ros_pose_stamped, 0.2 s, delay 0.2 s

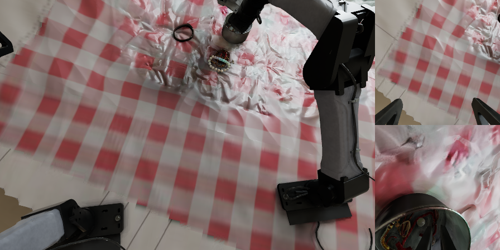R 590 -207 33, 45 -12 -88, 61 -68 41, 12. L 277 351 309, 48 1 -88, 0 -100 -1, 92. Camera 48 73 547, 32 -9 -94, -11 -99 6
right_pose: {position: {x: 0.5901, y: -0.2068, z: 0.0333}, orientation: {x: 0.897, y: 0.370, z: 0.192, w: 0.147}}
right_gripper: {position: 0.0124}
left_pose: {position: {x: 0.2769, y: 0.3513, z: 0.3092}, orientation: {x: -0.968, y: 0.003, z: -0.249, w: 0.006}}
left_gripper: {position: 0.0920}

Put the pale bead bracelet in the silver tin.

right_pose: {position: {x: 0.5868, y: -0.2055, z: 0.0916}, orientation: {x: 0.891, y: 0.364, z: 0.225, w: 0.154}}
right_gripper: {position: 0.0122}
left_pose: {position: {x: 0.2768, y: 0.3513, z: 0.3093}, orientation: {x: -0.968, y: 0.003, z: -0.249, w: 0.005}}
